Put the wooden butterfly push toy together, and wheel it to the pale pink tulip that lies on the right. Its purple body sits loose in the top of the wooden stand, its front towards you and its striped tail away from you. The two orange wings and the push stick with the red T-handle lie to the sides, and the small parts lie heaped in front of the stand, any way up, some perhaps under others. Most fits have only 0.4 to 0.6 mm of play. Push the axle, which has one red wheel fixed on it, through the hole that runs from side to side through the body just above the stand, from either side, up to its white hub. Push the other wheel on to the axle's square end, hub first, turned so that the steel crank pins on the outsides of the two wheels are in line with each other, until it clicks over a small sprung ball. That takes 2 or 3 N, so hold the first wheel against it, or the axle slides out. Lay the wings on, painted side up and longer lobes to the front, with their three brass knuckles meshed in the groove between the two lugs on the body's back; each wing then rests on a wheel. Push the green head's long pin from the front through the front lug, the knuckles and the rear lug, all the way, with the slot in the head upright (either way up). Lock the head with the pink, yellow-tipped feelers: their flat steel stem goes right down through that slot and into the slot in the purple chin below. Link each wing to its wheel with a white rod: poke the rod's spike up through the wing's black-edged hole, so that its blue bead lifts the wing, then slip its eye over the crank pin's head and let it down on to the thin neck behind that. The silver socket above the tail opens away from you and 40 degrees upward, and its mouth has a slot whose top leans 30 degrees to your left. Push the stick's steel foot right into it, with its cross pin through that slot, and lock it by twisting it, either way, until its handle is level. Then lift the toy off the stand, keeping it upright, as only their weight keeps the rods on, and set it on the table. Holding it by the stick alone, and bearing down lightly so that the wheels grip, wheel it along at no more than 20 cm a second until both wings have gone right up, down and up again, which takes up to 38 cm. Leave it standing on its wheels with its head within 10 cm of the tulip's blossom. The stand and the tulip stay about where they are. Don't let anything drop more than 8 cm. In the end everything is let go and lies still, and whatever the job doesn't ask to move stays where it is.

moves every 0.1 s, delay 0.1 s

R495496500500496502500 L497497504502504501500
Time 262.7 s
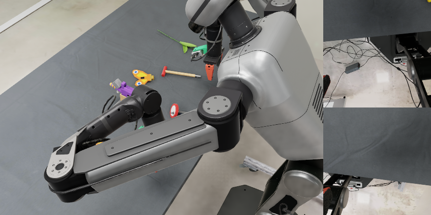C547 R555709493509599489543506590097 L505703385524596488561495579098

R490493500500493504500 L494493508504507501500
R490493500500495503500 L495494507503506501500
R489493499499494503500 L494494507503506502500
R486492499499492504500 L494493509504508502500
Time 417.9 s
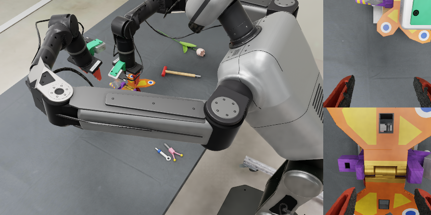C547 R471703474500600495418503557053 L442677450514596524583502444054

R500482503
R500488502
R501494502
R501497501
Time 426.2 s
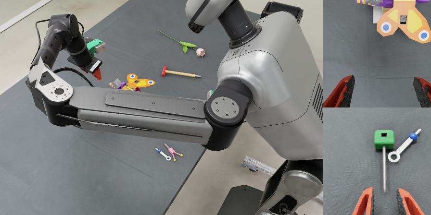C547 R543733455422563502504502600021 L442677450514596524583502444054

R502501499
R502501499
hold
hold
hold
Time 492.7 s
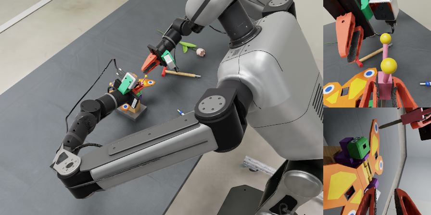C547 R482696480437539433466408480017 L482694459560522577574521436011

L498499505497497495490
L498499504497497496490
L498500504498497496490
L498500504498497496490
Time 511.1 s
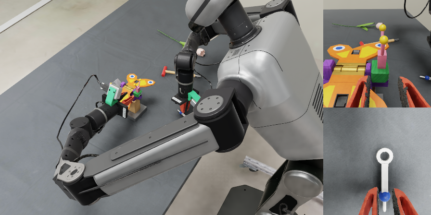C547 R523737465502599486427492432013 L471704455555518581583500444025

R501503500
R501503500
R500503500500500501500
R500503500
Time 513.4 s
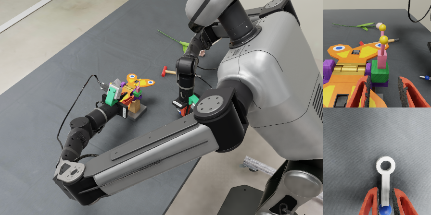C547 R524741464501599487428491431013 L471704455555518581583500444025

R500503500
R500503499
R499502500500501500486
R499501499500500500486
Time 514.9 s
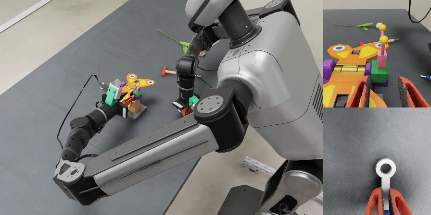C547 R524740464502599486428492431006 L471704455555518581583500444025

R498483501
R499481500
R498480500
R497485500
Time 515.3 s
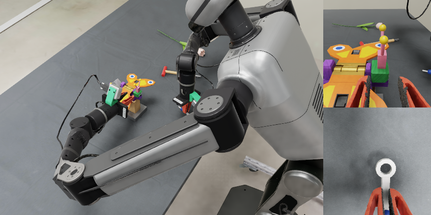C547 R524735464502599486427492432006 L471704455555518581583500444025

R498491500500517499494
R500495499500535496494
R500496499500539495494
R499496499500539495494
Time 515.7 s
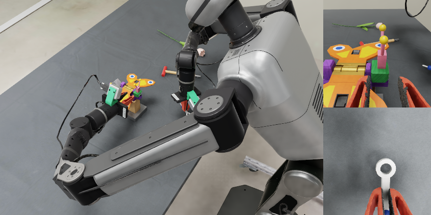C547 R524733464501599486406496466006 L471704455555518581583500444025

R499496499500540495494
R499496499500540495494
R499497499500540495494
R498497499500540495494
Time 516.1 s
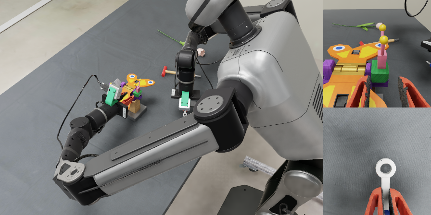C547 R525733464501599486404504526006 L471704455555518581583500444025

R498496499500522497494
R498496499500505499494
R499497499
R499497499
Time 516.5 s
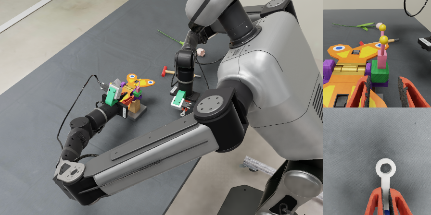C547 R524733464501599487411507545006 L471704455555518581583500444025

R499497499
R499497499
R499497500
R500498500
hold
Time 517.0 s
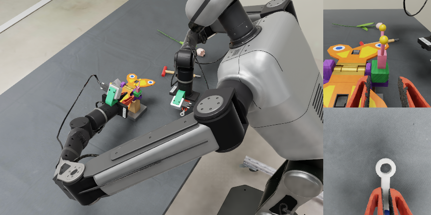C547 R524732464501599487411507545006 L471704455555518581583500444025

hold
R502501500499501499494
R507502501497505496494
R513504503496511491494
R519506506494517486494
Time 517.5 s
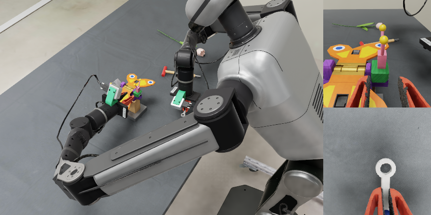C547 R526732463505598482414514549006 L471704455555518581583500444025

R522507508492523481494
R524505509491528477494
R523501509490533475494
R519496509490538473494
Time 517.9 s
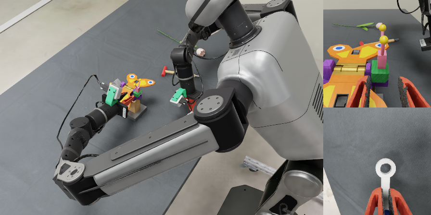C547 R535732463524590463445544571006 L471704455555518581583500444025

R514493510489543471494
R505490512489546469494
R496487516489548469494
R486486522489550469494
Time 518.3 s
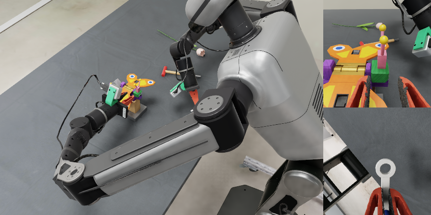C547 R536726464526569433516566574006 L471704455555518581583500444025

R478486529489550470494
R472489538489550471494
R470491545489548473494
R471494551490545475494
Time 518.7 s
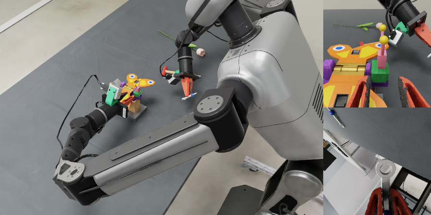C547 R526720472501552414573558536006 L471704455555518581583500444025

R474497554491541478494
R478498553492536482494
R484500548493530486494
R491502538495522490494
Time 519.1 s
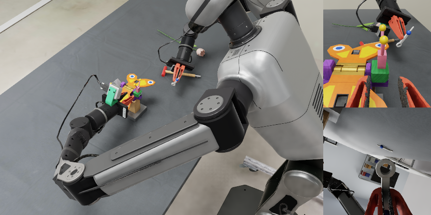C547 R513716492465544417592533479006 L471704455555518581583500444025

R497503525497513493494
R501503512499505497494
R502503505
R502503502
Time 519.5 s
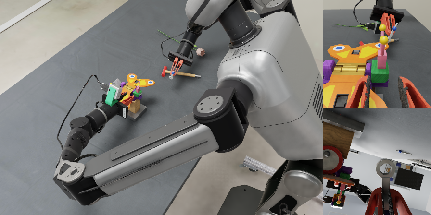C547 R512716498459543420591528468006 L471704455555518581583500444025

R503503501
R503503501
R503503501
R502502501
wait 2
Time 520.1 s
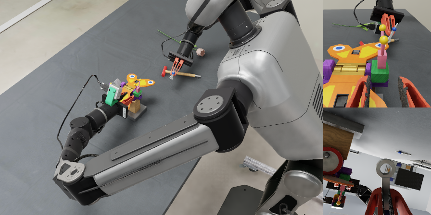C547 R512717499458544420591527468006 L471704455555518581583500444025

hold
R491503499499502498494
R469509495497507494494
R444514488495512491494
R428514475493513492494
R429510469492511494494
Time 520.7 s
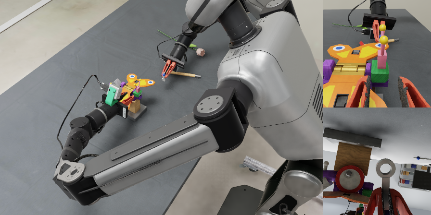C547 R496723499450545426586513450006 L471704455555518581583500444025

R449504472493506496494
R474499481497501499494
R490496490
R496496498
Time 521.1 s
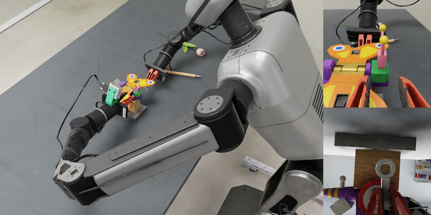C547 R484725491448543426583506445006 L471704455555518581583500444025

R497497499
R497497499
R497497499
R498497500
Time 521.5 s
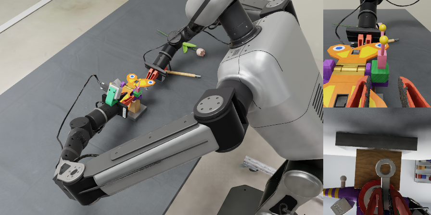C547 R484725492448543426583507445006 L471704455555518581583500444025

R499498500
hold
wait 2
R496499496
R493497491
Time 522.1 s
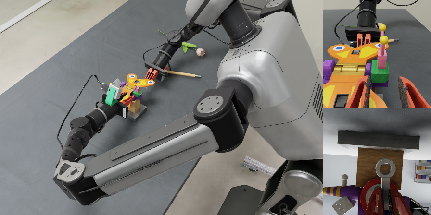C547 R483724492447543427583507444006 L471704455555518581583500444025

R491496488
R491495485
R492495485
R492495485
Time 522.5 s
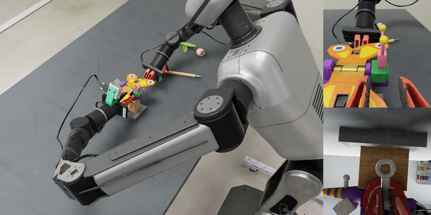C547 R480724489447544427583507444006 L471704455555518581583500444025

R494497488
R495496489
R495496490
R495495490
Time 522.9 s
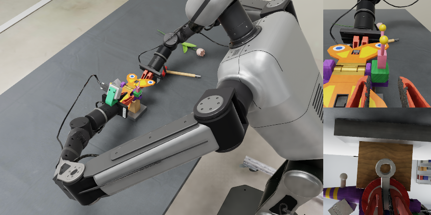C547 R478722486447544427583507444006 L471704455555518581583500444025

R495496490
R497497492
R498494494499499502495
R499490496
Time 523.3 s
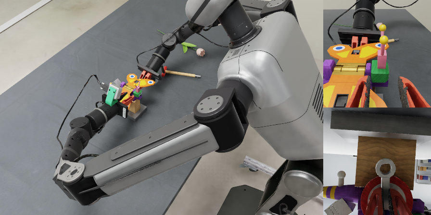C547 R476721484447543427583508444006 L471704455555518581583500444025

R499488497499499503494
R500487498500499503494
R500491499499500503494
R500493500498500503494
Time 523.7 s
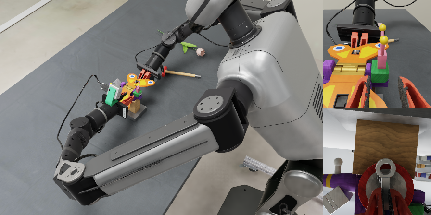C547 R476717482447540426583510445006 L471704455555518581583500444025

R501497500497500502495
hold
R502502499497500500494
R501501500497500501494
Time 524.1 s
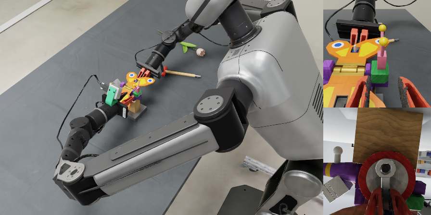C547 R475715482446536424583511446006 L471704455555518581583500444025

R501502499
R502503499497500501495
R502502498497500501494
R502504499497500500494
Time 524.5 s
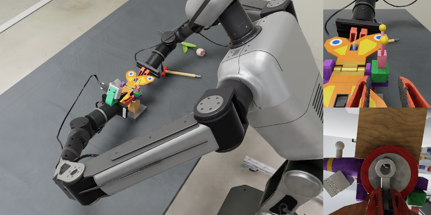C547 R475714482445532423583512445006 L471704455555518581583500444025

R502503498497500500495
R501503499497500500495
R502502498497500501495
R501502498497500501495
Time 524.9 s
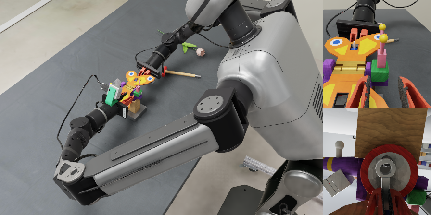C547 R475714482444529422583512445006 L471704455555518581583500444025

R502503499
R502504499
R502503499
R501503499
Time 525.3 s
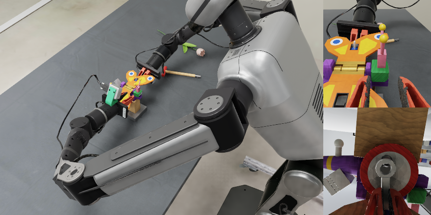C547 R475714482444527422582511444006 L471704455555518581583500444025

R501502500
hold
hold
hold
